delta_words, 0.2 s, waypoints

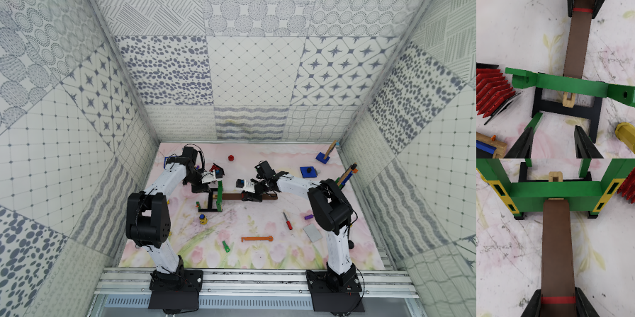R 29 860 446, -69 73 0, 0 0 100, 30. L -140 790 460, 40 90 14, 15 9 -98, 42. Camera 906, 0 78 62, 100 0 0

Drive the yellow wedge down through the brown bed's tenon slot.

R right 0 tipaway 0 close 30 L left 59 up 45 away 17 tipaway 10 ccw 22 tipleft 3 close 8
